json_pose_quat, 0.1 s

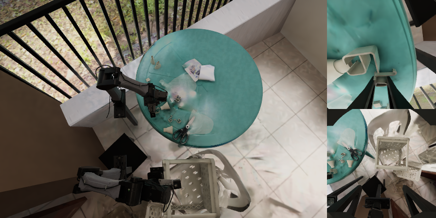R 274 -268 314, 44 3 -90, 3 -100 -2, 92. L 229 206 22, 0 1 -100, -100 -5 0, 25. Camera 279 -166 1180, 2 27 -96, 100 -7 0
{"right": {"position": [0.274, -0.268, 0.314], "rotation": [0.013, -0.974, -0.012, -0.228], "gripper": 0.092}, "left": {"position": [0.229, 0.206, 0.022], "rotation": [0.002, -0.723, 0.690, 0.002], "gripper": 0.025}}

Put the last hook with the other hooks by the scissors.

{"right": {"rotation": [0.013, -0.973, -0.011, -0.228]}, "left": {"position": [0.229, 0.206, 0.045], "rotation": [0.001, -0.719, 0.695, 0.003], "gripper": 0.000}}
